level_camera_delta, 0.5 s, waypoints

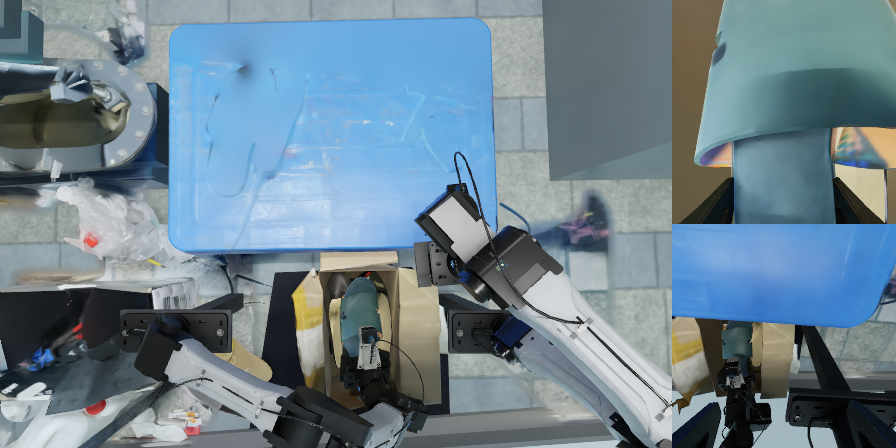R 180 741 -20, 1 100 -1, 100 -1 10, 91. L 39 1088 -246, -20 89 41, 98 20 5, 67. Camera 858, -1 100 5, 100 1 0

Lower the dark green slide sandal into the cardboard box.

R500500500500500500501 L500500500500500500514
